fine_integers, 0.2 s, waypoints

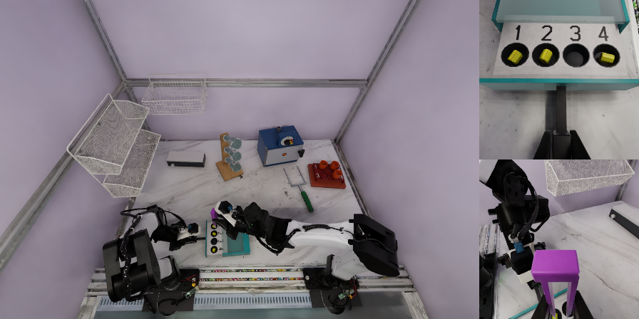R 169 130 181, 34 88 -32, 93 -36 -1, 20. L 142 239 29, 5 -68 -73, -100 -7 0, 14. Camera -120 54 882, 63 -1 -78, -1 -100 1
16941,13027,18135,-17571,-11960,-12489,1962,14151,23883,2917,18519,-17287,7328,1416

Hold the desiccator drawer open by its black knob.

18580,9078,18695,-19644,-12344,-11385,1970,14248,23415,2909,18446,-17420,7368,812
